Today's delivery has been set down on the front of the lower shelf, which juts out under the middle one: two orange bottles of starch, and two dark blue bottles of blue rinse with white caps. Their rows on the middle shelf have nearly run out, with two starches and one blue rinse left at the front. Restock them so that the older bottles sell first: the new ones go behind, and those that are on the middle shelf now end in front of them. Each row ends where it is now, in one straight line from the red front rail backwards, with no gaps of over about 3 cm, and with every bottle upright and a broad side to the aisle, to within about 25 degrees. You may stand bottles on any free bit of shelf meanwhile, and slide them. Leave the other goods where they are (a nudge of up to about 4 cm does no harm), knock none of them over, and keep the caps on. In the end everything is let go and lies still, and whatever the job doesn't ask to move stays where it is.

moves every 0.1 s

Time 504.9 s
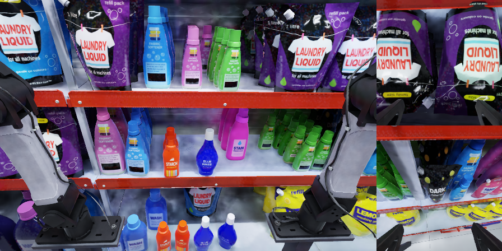C530 R654574362510559580599493493092 L359575356500556583400500501092

R486505500495496497500
R471510500489493494500
R468510499488492493500
R462509499486489490500
R459511497485488490500
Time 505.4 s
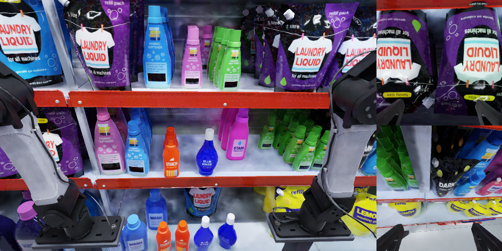C530 R646577362509567574599485501092 L359575356500556583400500501092

R462513497487489493500
R460514496485488492500
R457515495484487491500
R464513496487490494500
R463513494486489493500
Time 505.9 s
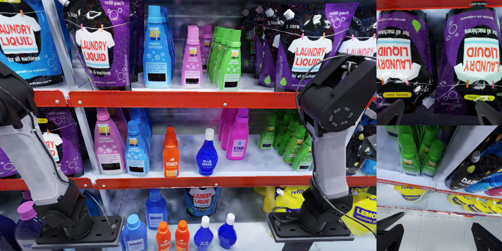C530 R634581361509577563595475516092 L359575356500556583400500501092

R460516492485487492500
R466515494488489495500
R464513493487488494500
R462514493486486493500
R454517493484483492500
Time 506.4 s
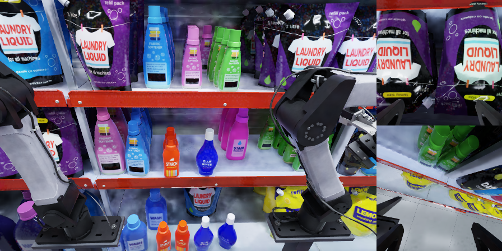C530 R623585360511584553588468534092 L359575356500556583400500501092

R452514493484481490500
R454510494486481492500
R456509494487481493500
R460502496489482494500
R463498498491483494500
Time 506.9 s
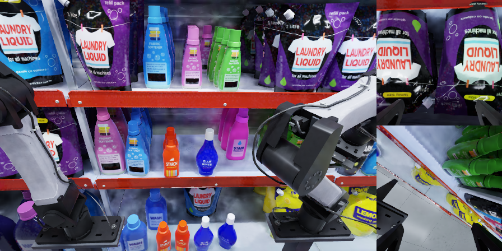C530 R604586362510589544563460567092 L359575356500556583400500501092

R468495501495486495500
R474492504498489494500
R478496505500494497500
R479501508501497499500
R479504508503501501500
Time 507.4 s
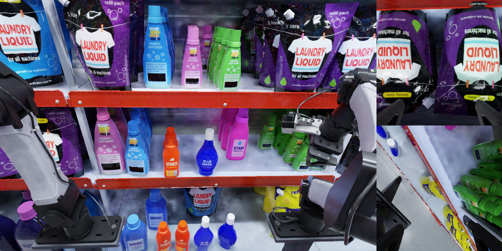C530 R589586365499591541540463584092 L359575356500556583400500501092

R478507510505503502500
R477509510507507505500
R477508512509510507500
R476507514511513510500
R475507517512515512500
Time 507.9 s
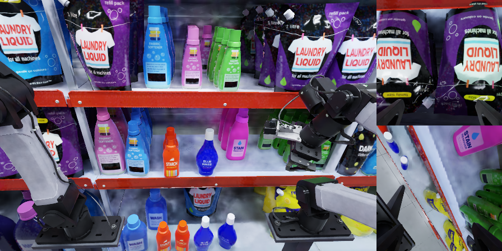C530 R576591365489590542535464586092 L359575356500556583400500501092

R472507520513517514500
R470506523515519517500
R467506525516521518500
R465505527516523519500
R472500527515522517500
